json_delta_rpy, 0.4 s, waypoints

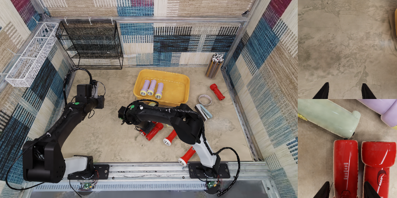R 237 2 42, 25 -28 -93, -70 -72 3, 48. L 356 277 141, 70 -6 -71, -9 -100 0, 47. Camera -158 -4 892, 56 0 -83, -1 -100 -1

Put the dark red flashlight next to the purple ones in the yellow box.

{"right": {"position": {"x": 7.8, "y": 0.6, "z": -26.1}, "rotation": {"roll": 0.7, "pitch": -0.8, "yaw": 0.8}, "grip": 0.50}, "left": {"rotation": {"roll": 0.0, "pitch": 0.1, "yaw": 0.0}, "grip": 0.50}}
